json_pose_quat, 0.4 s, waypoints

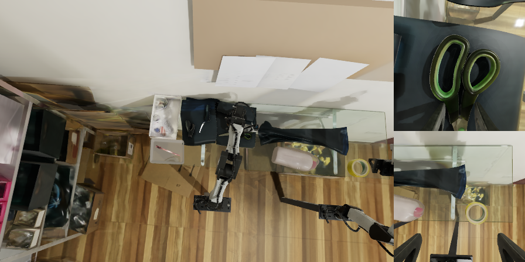R 268 -392 317, 47 2 -88, 2 -100 -1, 94. L 414 216 31, -1 -31 -95, -99 -11 5, 36. Camera 124 442 1499, 19 2 -98, 7 -100 0
{"right": {"position": [0.268, -0.392, 0.317], "rotation": [0.008, -0.970, -0.007, -0.241], "gripper": 0.094}, "left": {"position": [0.414, 0.216, 0.031], "rotation": [0.120, 0.740, -0.655, 0.098], "gripper": 0.036}}

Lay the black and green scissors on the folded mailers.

{"right": {"rotation": [0.008, -0.970, -0.008, -0.242]}, "left": {"position": [0.413, 0.216, 0.032], "gripper": 0.054}}
